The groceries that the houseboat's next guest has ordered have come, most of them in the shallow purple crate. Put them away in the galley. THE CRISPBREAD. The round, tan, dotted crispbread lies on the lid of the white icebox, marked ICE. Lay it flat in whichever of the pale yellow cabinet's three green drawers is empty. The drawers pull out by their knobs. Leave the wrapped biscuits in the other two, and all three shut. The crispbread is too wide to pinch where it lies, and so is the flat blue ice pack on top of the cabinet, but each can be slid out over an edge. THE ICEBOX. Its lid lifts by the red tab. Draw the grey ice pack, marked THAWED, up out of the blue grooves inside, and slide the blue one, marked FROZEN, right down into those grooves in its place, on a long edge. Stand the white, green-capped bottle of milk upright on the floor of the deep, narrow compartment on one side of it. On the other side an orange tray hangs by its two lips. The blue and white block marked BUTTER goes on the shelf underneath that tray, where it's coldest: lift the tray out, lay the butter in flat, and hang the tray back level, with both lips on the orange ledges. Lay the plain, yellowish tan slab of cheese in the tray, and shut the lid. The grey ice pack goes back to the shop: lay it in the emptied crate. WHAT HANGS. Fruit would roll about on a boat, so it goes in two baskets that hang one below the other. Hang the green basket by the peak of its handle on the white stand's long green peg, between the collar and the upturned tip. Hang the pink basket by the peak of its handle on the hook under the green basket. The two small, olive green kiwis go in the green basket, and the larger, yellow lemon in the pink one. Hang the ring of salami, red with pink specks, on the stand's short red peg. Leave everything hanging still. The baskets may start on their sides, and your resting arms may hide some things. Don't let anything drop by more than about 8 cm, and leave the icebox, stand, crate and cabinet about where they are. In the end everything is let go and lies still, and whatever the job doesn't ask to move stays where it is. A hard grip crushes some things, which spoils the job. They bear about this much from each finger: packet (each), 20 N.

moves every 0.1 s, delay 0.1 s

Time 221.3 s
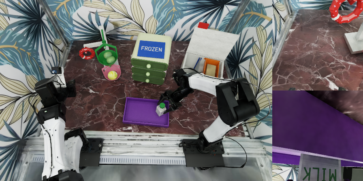C561 R531695327437571469549506413053 L413660352493548588600501507044

R534454501499494496500
R527442499508489492500
R518435492516483489500
R509438486523478486500
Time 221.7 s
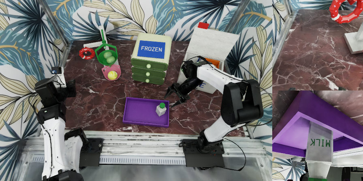C561 R539679332443578473554512417053 L413660352493548588600501507044

R504444484526475484500
R503460485527475482500
R504471488528475482500
R505479490529476482500
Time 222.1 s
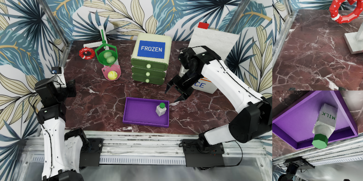C561 R537663329461591486577524440053 L413660352493548588600501507044

R505480492531477482500
R503479495533477483500
R501479497534477484500
R499481501535478486500
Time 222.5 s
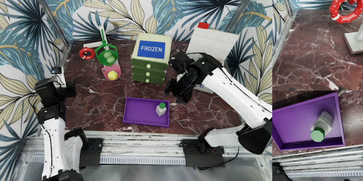C561 R535658323477597505593523471053 L413660352493548588600501507044

R496483505536479487500
R494495506536479489500
R492508506536479489500
R494523504531482490500
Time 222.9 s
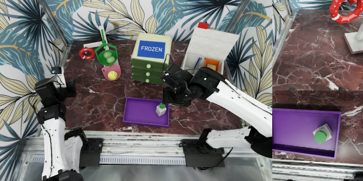C561 R533657320485595529599514503053 L413660352493548588600501507044

R493527505527484492500
R495523505520489495500
R496517504514492497500
R496506505510496500500
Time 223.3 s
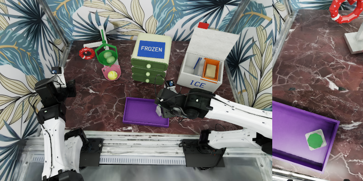C561 R533667317490590541598502520053 L413660352493548588600501507044

R496499506508498502500
R496496506506499503500
R496496505505500503500
R497497504504500502500
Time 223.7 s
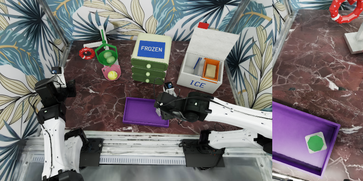C561 R533668318489589545597501523053 L413660352493548588600501507044

R498497504504500501500
R498498503503500501500
R499498502
hold
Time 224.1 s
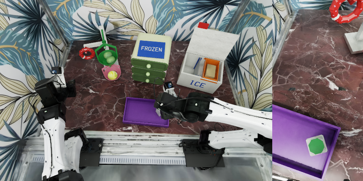C561 R532667319488587548597501523053 L413660352493548588600501507044

hold
hold
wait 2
R492512508501498502492
R483522517503496504492
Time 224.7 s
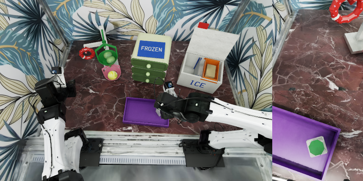C561 R532667319488587548597501523051 L413660352493548588600501507044

R484530521502497504493
R485529522501498503500
R486525519500499503500
R488524516499499503500
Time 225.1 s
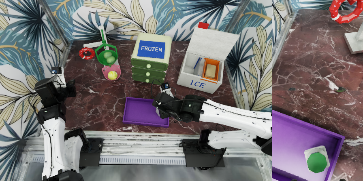C561 R530678325488586550597499525044 L413660352493548588600501507044

R492521512498500502500
R496520509497500501500
R496513505
R496508502
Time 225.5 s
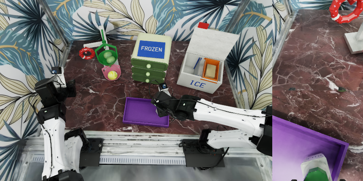C561 R530683328489586550597498524044 L413660352493548588600501507044

R496504501
R496504500
R497504500
R498504500
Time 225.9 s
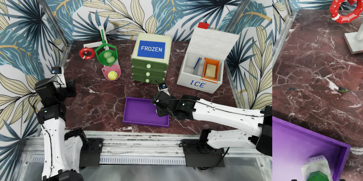C561 R529684328488586550597499525044 L413660352493548588600501507044

R499503499
R499502499
hold
hold
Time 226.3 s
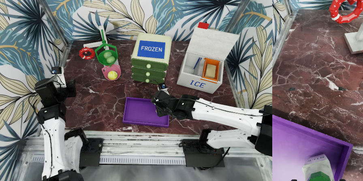C561 R529684328487587548597500525044 L413660352493548588600501507044

hold
hold
R500500501500501500492
R500500501500501500492
R500500500500500500484
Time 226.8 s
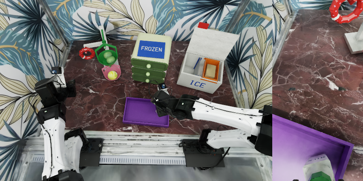C561 R529685328487587548597500525037 L413660352493548588600501507044

R500499500501500500484
R500499500501500500484
R500499500501500500484
R500499501501501500492
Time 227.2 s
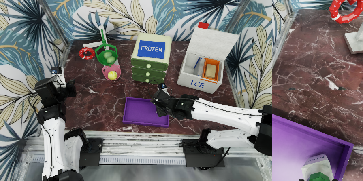C561 R529685328487587548597500525029 L413660352493548588600501507044

R501499501501501500492
R506487498499500497492
R512475494497499494490
R510454496497495495490
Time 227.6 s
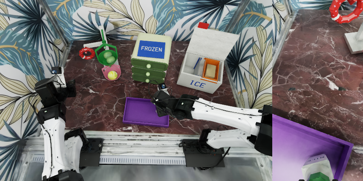C561 R531684327490588546597498525029 L413660352493548588600501507044

R505437500498491498490
R507430516500484501490
R514434528501478502490
R527449542501476501490
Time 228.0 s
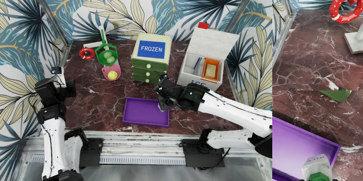C561 R533664334485588546595499531029 L413660352493548588600501507044

R530460548502474501490
R531468551502473501490
R528473553501473501490
R527476554501473502490
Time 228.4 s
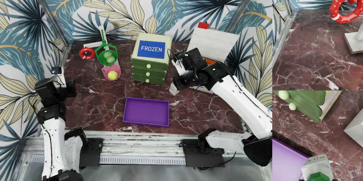C561 R549655352482588544591499541029 L413660352493548588600501507044

R528476554501474503490
R528477554502474503490
R528478555503475504490
R525485553503477504490
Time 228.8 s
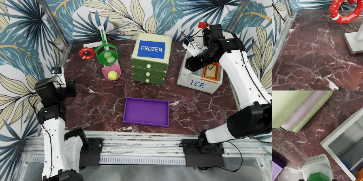C561 R563651370478589540586499551029 L413660352493548588600501507044

R524491550503479504490
R516497538502482504490
R510500529502485504490
R503500517502488504490
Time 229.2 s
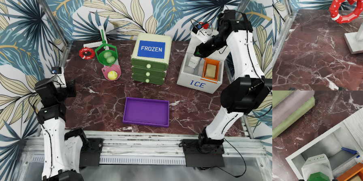C561 R576652389473589537578498563029 L413660352493548588600501507044

R499498512502491505490
R495495506502493505490
R493492504502495505490
R492491501502496505490
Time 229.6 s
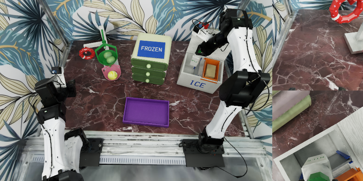C561 R578653391472589535575498566029 L413660352493548588600501507044

R491491501502496505490
R491492501502496505490
R491492501502496505490
R493493502502497505490
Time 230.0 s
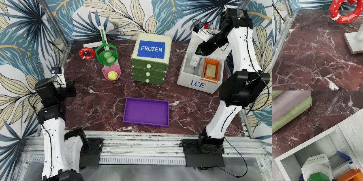C561 R577652391470589535574498568029 L413660352493548588600501507044

R495496501501498504490
R497499500
hold
hold
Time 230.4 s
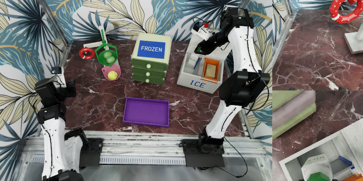C561 R576651391466587536572500569029 L413660352493548588600501507044

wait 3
R502511505
R503522509501500500490
R503537511
R503547510502500500490
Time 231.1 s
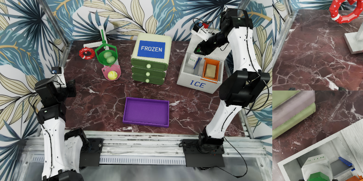C561 R576656392465587534572502569029 L413660352493548588600501507044

R502546508504500499490
R501541508506500499490
R500531507507500499490
R500525507507500499490
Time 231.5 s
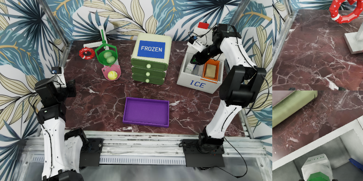C561 R576676391465589530573506569029 L413660352493548588600501507044

R500516505507500499490
R500512503506500499490
R499508501504500499490
R499506499503500500490
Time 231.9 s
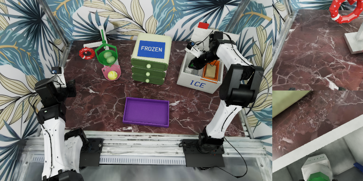C561 R577683392465588531573505569029 L413660352493548588600501507044

R499502499
R499502498
R499502497
R499502496
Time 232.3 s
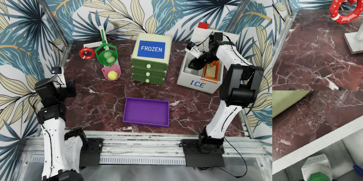C561 R576684393464587533572503569029 L413660352493548588600501507044

R499502496
R500501496
R500501496
R500501496
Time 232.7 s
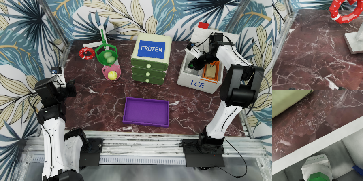C561 R576684392464587534572503569029 L413660352493548587600501507044

R500501496
R501501497
R501501497
R501501497
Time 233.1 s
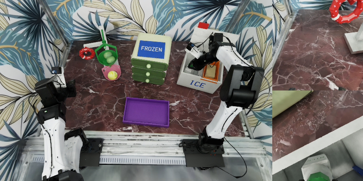C561 R576684392465587534572502569029 L413660352493548587600501507044

R501501498
R501501498
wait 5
R501501499499500499514
R501501499499500499512
R501500500499500499509
R500499502
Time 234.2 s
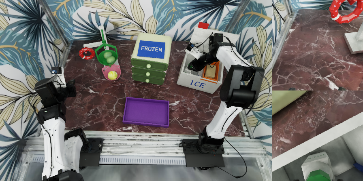C561 R577684391466588533573502569040 L413660352493548587600501507044

R500499502
R500499502
R504490496499501500500
R508482490498501501500
R513472488498508500500
R517463490500515500500
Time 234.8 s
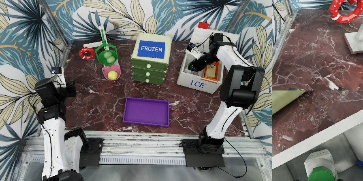C561 R578683389466589530574505568040 L413660352493548587600501507044

R516464495501523499500
R513469500501529499500
R511478500500536499500
R512485498498542499500
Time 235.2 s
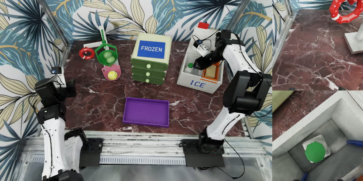C561 R583673386477590536588504547040 L413660352493548587600501507044

R509488495498544499500
R507488494498545498500
R507488494499545498500
R508488493499545498500
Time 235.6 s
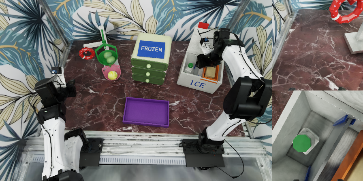C561 R585670383493592538599502513040 L413660352493548587600501507044

R506489494499540498500
R506488496500535498500
R503485502502525499500
R501485506504517499500
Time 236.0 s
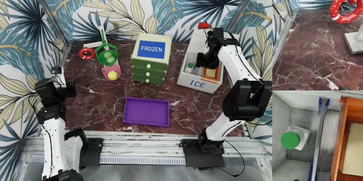C561 R586668379509594533597499475040 L413660352493548587600501507044

R499490507504510500500
R498495507503506500500
R498496508503503500500
R498495508503502500500
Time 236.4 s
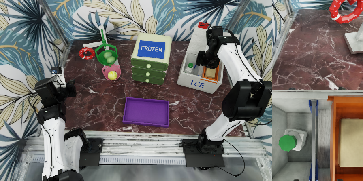C561 R587667379512594533595499467040 L413660352493548587600501507044

R498495509503501500500
R498495510503501499500
R498497509503501499500
R499500506
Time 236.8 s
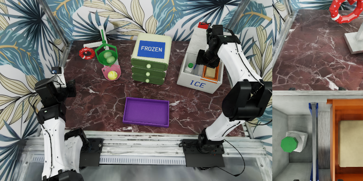C561 R586665380513593535594500466040 L413660352493548587600501507044

R500503504
R501502503
R500501502
hold
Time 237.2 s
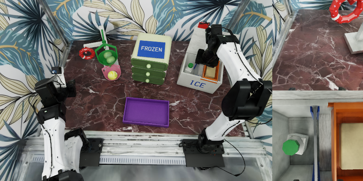C561 R586665381513593535594500466040 L413660352493548587600501507044

hold
hold
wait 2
R500501499499499500492
R500501499499499500492
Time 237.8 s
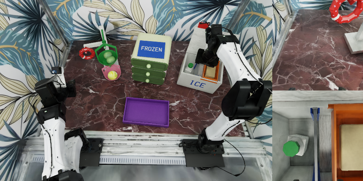C561 R586665381513593536594500466037 L413660352493548587600501507044

R500501499499499500484
R500501499500499500484
R500501499500500501489
hold
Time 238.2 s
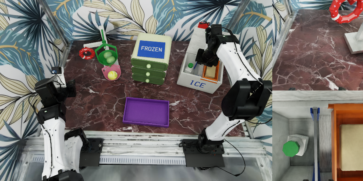C561 R586665381513593535594500466017 L413660352493548587600501507044

hold
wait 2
R501512508502499501500
R503522517504499501500
R504531520503499501500
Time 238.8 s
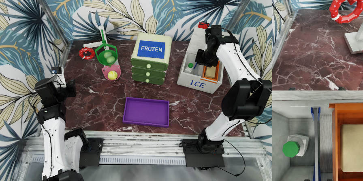C561 R586668382512592536594500466017 L413660352493548587600501507044

R505534521
R506532519501500500500
R506529516
R505522512501500500500
